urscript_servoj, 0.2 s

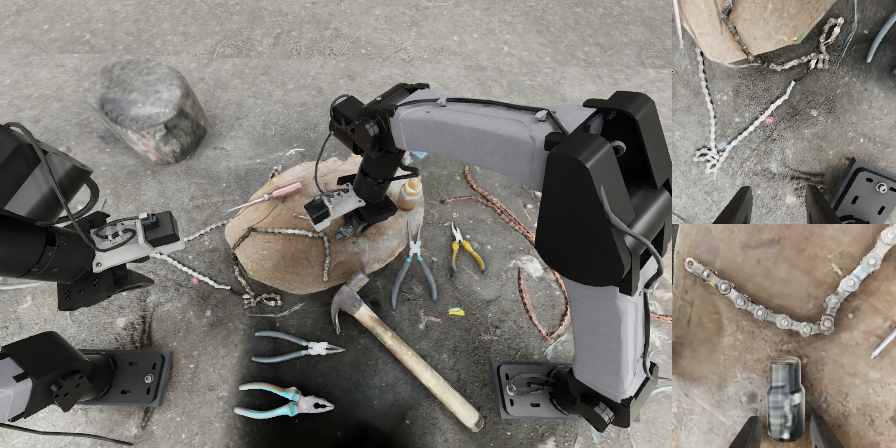R joints 42 132 103 -65 -20 -79, 271 -39 269, -30 22 -93, 84 52 -15, 32. L joints -31 56 50 -71 7 37, 144 266 390, 12 -21 -97, -93 -37 -4, 36. Camera 37 -12 808, 40 1 -92, 3 -100 0
servoj([0.7343, 2.3060, 1.8037, -1.1410, -0.3551, -1.3847]) # right
rq_move(166) # right
servoj([-0.5477, 0.9847, 0.8800, -1.2422, 0.1230, 0.6423]) # left
rq_move(156) # left

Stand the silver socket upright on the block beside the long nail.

servoj([0.8310, 2.2469, 1.7545, -1.0707, -0.1095, -1.2672]) # right
